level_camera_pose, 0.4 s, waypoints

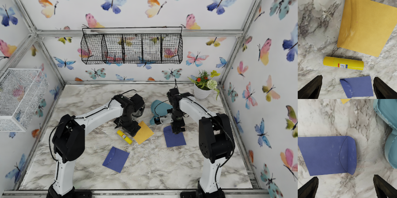R 140 805 478, -1 100 7, -15 -7 99, 87. L -112 788 438, -4 100 7, 79 7 -60, 80. Camera 876, 0 77 64, 100 0 0
R535701369499600507485493599087 L472697360496600507579507440080

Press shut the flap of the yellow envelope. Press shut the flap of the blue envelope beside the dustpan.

R535701369499600508485492599087 L477699370490599511569515429080
